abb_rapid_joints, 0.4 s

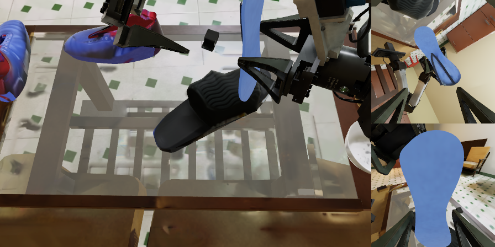R joints -5 75 40 15 -65 -19, 334 -104 228, 47 87 -15, 88 -48 1, 72. L joints -17 103 110 -77 58 -81, 316 -13 309, -6 -86 -50, 82 -33 47, 91. Camera 68 -12 539, 41 2 -91, 2 -100 -1
T_ROB_R: MoveAbsJ [-4.7,74.8,39.9,14.8,-64.8,-18.9], vmax, fine, tool0;
T_ROB_R: g_MoveTo 71.5;
T_ROB_L: MoveAbsJ [-16.6,103.0,110.3,-76.8,57.6,-80.9], vmax, fine, tool0;
T_ROB_L: g_MoveTo 91.0;

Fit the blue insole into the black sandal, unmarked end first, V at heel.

T_ROB_R: MoveAbsJ [-4.7,74.9,39.9,15.9,-64.6,-42.9], vmax, fine, tool0;
T_ROB_R: g_MoveTo 30.6;
T_ROB_L: MoveAbsJ [-16.8,109.9,123.2,-86.2,56.8,-78.3], vmax, fine, tool0;
T_ROB_L: g_MoveTo 92.0;
